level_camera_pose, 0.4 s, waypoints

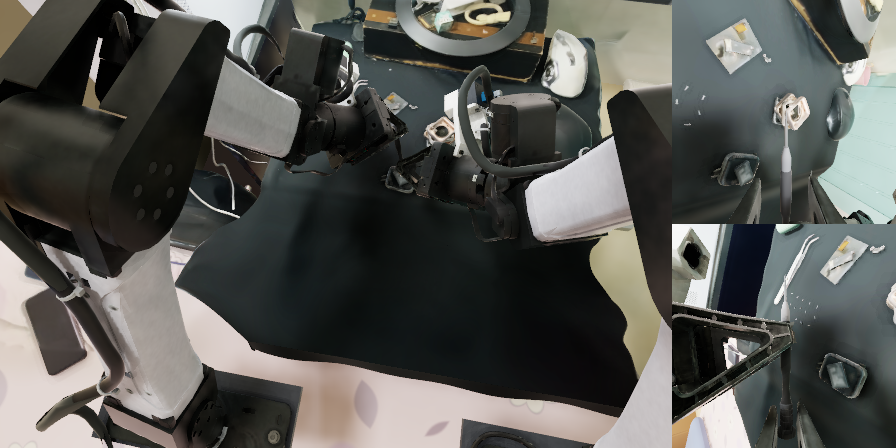R 45 586 293, -65 58 48, 70 71 9, 12. L 25 586 346, 64 71 31, 71 -69 12, 32. Camera 681, -8 94 34, 100 9 0
R511647323435558548570571509012 L506646336564571531571431512032

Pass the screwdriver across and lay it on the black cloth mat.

R511647323435559549570571508007 L499636334564570531571430512032
